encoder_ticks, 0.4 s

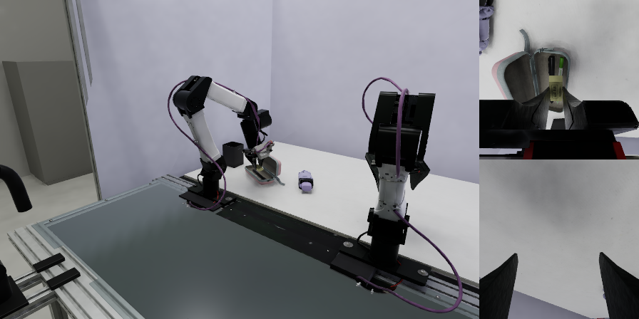R joints 8 59 49 -53 -9 -33, 214 -263 134, 40 21 -89, -66 74 -13, 93. L joints -11 70 44 -55 17 106, 215 247 71, 10 -33 -94, -87 43 -24, 20. Camera -708 -440 511, 72 61 -34, 65 -76 0
2145,2724,2601,1443,1940,1678,93,1919,2839,2544,1419,2245,3252,20

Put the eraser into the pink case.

2145,2724,2601,1443,1940,1678,93,1919,2834,2551,1426,2261,3256,0
